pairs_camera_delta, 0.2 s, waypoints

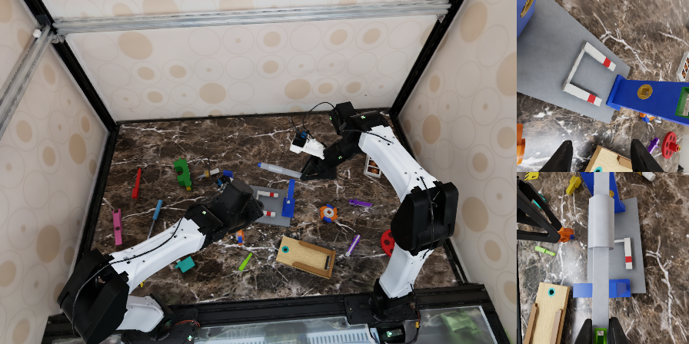R 132 8 865, -63 49 60, 19 -65 73, 12. L -14 110 879, 42 -2 91, 76 -55 -36, 49. Camera 927, 0 -54 -84

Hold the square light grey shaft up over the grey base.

R: position x=+1 y=+2 z=+1 rotation rx=-0.6 ry=+0.5 rz=-0.1 grip=-12 | L: position x=+26 y=-62 z=-21 rotation rx=+12.6 ry=-1.2 rz=-20.6 grip=-1
